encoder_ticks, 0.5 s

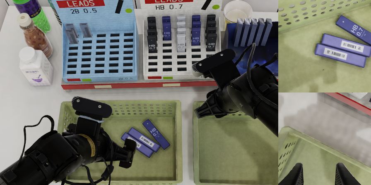R joints 37 100 -83 -8 56 10, 351 -69 141, 33 14 -93, 50 -86 5, 25. L joints -40 67 -46 12 45 -30, 243 161 136, 42 -18 -89, -24 -97 9, 99. Camera -3 -3 879, 44 14 -89, 10 -99 -10
2464,3184,1101,1959,2685,2157,25,1590,2814,1524,2179,2563,1704,99

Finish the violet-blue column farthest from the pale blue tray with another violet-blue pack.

2363,3038,1230,2286,2726,1741,25,1577,2863,1536,2185,2504,1748,99
